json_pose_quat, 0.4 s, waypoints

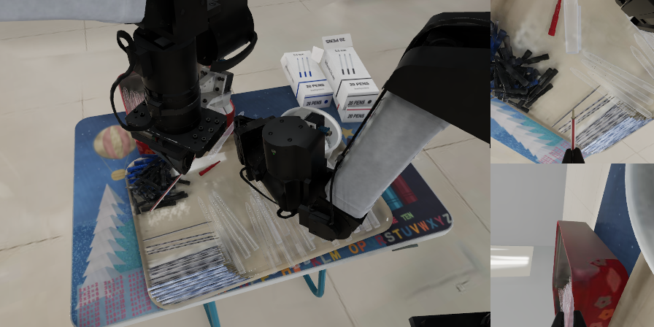R 357 6 71, 92 35 -18, -13 -16 -98, 9. L 224 92 123, -1 1 -100, -52 -85 -1, 2. Camera -72 42 491, 63 -7 -78, -7 -100 4
{"right": {"position": [0.357, 0.006, 0.071], "rotation": [0.506, -0.654, 0.402, -0.393], "gripper": 0.009}, "left": {"position": [0.224, 0.092, 0.123], "rotation": [0.005, -0.963, 0.270, 0.006], "gripper": 0.002}}

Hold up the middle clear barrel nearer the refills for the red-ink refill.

{"right": {"position": [0.361, 0.017, 0.113], "rotation": [0.567, -0.602, 0.396, -0.399], "gripper": 0.000}, "left": {"position": [0.233, 0.089, 0.127], "rotation": [0.004, -0.965, 0.264, 0.003], "gripper": 0.000}}
